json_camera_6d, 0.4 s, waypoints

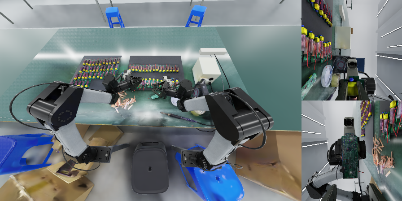R 18 -77 528, -96 -24 17, 5 45 89, 46. L -63 -138 558, 91 -37 17, -1 -44 -90, 14. Camera 591, -3 -41 -91
{"right": {"position": [0.018, -0.077, 0.528], "rotation": [0.292, -0.860, 0.419, 0.047, 0.450, 0.892], "gripper": 0.046}, "left": {"position": [-0.063, -0.138, 0.558], "rotation": [-0.405, -0.818, 0.408, -0.013, -0.442, -0.897], "gripper": 0.014}}

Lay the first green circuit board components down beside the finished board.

{"right": {"position": [0.014, -0.083, 0.525], "rotation": [0.292, -0.868, 0.401, 0.036, 0.429, 0.902], "gripper": 0.045}, "left": {"position": [-0.065, -0.143, 0.553], "rotation": [-0.423, -0.816, 0.394, -0.023, -0.425, -0.905], "gripper": 0.009}}
